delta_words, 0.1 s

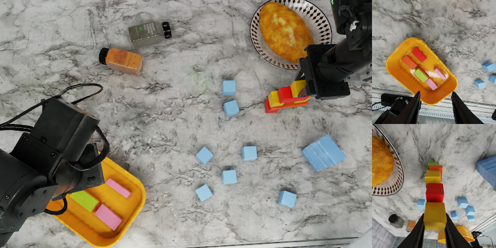R 242 614 239, -20 98 0, 13 3 -99, 28. L -184 558 66, -2 98 20, 97 -3 22, 49. Camera 749, 0 97 25, 100 0 0

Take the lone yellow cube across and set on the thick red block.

R left 2 down 7 away 1 tipnear 1 close 28 L left 4 near 4 tipnear 1 tipleft 1 open 1
